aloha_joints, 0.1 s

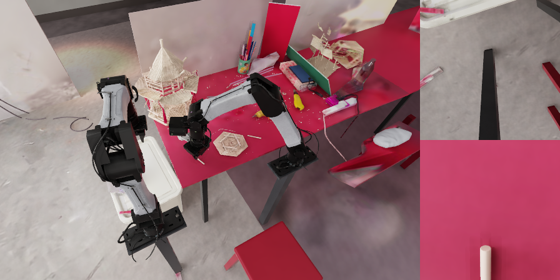R joints 60 123 92 -58 0 40, 202 45 29, 1 1 -100, 35 -94 -1, 30. L joints -12 91 85 -84 0 1, 268 253 176, -1 0 -100, -22 -97 0, 32. Camera -323 254 836, 56 -28 -78, -46 -89 0
[-0.208, 1.588, 1.476, -1.466, 0.003, 0.018, 0.34, 1.054, 2.142, 1.602, -1.014, 0.006, 0.692, 0.32]

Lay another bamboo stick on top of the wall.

[-0.208, 1.588, 1.476, -1.466, 0.003, 0.018, 0.35, 1.064, 2.178, 1.593, -0.988, 0.000, 0.709, 0.32]
